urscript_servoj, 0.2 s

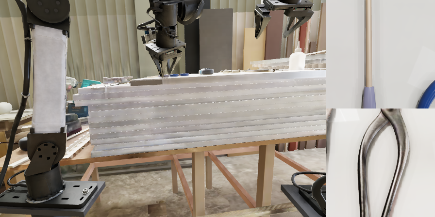R joints 11 75 103 -81 2 3, 280 -258 352, 61 9 -79, 14 -99 -1, 82. L joints -57 100 108 -86 -28 -95, 258 64 258, 51 10 -85, 59 -76 27, 27. Camera -305 11 253, 97 12 -20, 11 -99 -5
servoj([0.1924, 1.3038, 1.8019, -1.4138, 0.0320, 0.0551]) # right
rq_move(26) # right
servoj([-0.9877, 1.7378, 1.8838, -1.4930, -0.4959, -1.6524]) # left
rq_move(181) # left

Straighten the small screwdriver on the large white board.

rq_move(27) # right
servoj([-0.9693, 1.7310, 1.8175, -1.4692, -0.5229, -1.6443]) # left
rq_move(178) # left
